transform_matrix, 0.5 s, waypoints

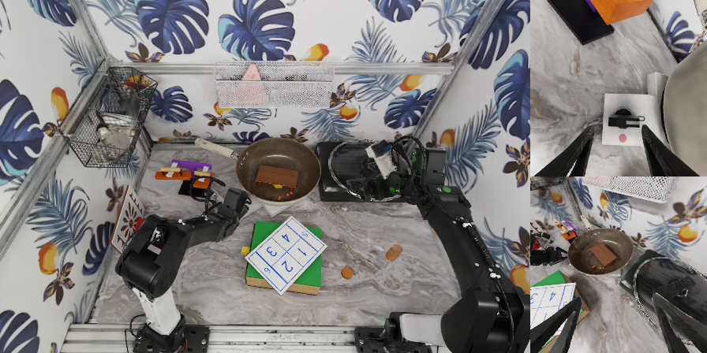R 382 -227 283, 66 56 -50, 64 -77 0, 93. L 404 164 54, 70 3 -71, 54 -68 50, 60. Camera -122 54 902, 62 0 -78, 0 -100 1
right matrix: 0.387 0.644 0.660 0.382 0.321 -0.765 0.558 -0.227 0.865 -0.004 -0.502 0.283; gripper: 0.093
left matrix: 0.468 0.538 0.701 0.404 0.734 -0.678 0.031 0.164 0.493 0.500 -0.712 0.054; gripper: 0.060

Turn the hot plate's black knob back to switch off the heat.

right matrix: 0.386 0.645 0.660 0.382 0.320 -0.764 0.560 -0.227 0.865 -0.005 -0.501 0.283; gripper: 0.094
left matrix: 0.477 0.492 0.728 0.385 0.702 -0.712 0.021 0.166 0.528 0.502 -0.685 0.076
